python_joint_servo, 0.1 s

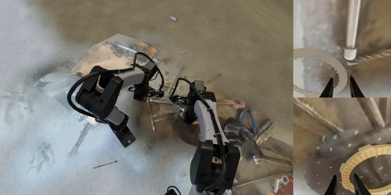R joints 45 124 97 -64 2 -51, 295 53 42, 1 -2 -100, 100 10 1, 25. L joints 19 83 38 -45 0 64, 191 298 17, 0 1 -100, -71 -71 -1, 26. Camera 0 0 812, 24 32 -92, 79 -61 0
right.servo_j([0.778, 2.163, 1.687, -1.110, 0.032, -0.887])
right.gripper.move(0.025)
left.servo_j([0.325, 1.445, 0.657, -0.788, -0.008, 1.114])
left.gripper.move(0.026)

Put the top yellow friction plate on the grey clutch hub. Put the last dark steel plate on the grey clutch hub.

right.servo_j([0.772, 2.162, 1.682, -1.105, 0.031, -0.895])
right.gripper.move(0.026)
left.servo_j([0.325, 1.460, 0.655, -0.786, -0.008, 1.115])
